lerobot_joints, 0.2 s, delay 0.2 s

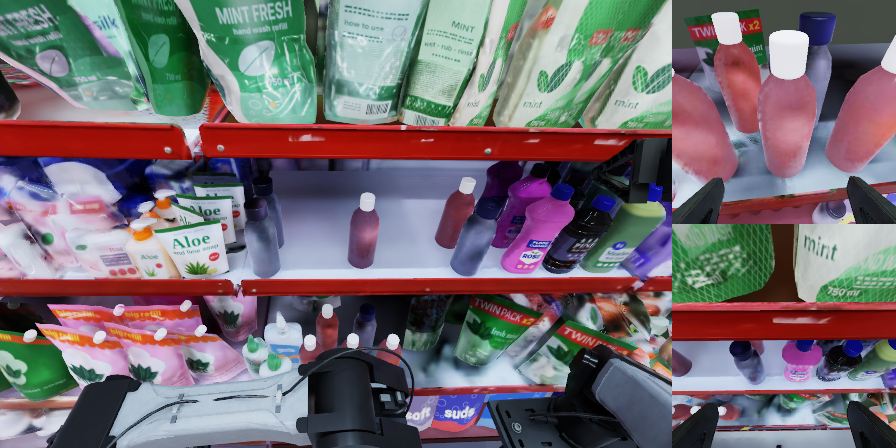R joints -43 39 66 -67 -33 -25, 189 -357 650, 84 -3 -54, -3 -100 1, 92. L joints -90 174 69 38 -70 -67, 158 -16 109, 94 -13 -32, -13 -99 1, 87. Camera -116 53 831, 76 -6 -64, -6 -100 3
{"right_j1.pos": -42.9, "right_j2.pos": 39.1, "right_j3.pos": 66.2, "right_j4.pos": -66.9, "right_j5.pos": -33.4, "right_j6.pos": -25.1, "right_grip.pos": 100, "left_j1.pos": -89.9, "left_j2.pos": 174.4, "left_j3.pos": 68.9, "left_j4.pos": 37.9, "left_j5.pos": -70.1, "left_j6.pos": -66.9, "left_grip.pos": 95}

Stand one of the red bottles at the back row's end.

{"right_j1.pos": -42.9, "right_j2.pos": 39.1, "right_j3.pos": 66.2, "right_j4.pos": -66.9, "right_j5.pos": -33.4, "right_j6.pos": -25.1, "right_grip.pos": 100, "left_j1.pos": -90.5, "left_j2.pos": 175.1, "left_j3.pos": 70.8, "left_j4.pos": 37.0, "left_j5.pos": -73.5, "left_j6.pos": -66.9, "left_grip.pos": 93}
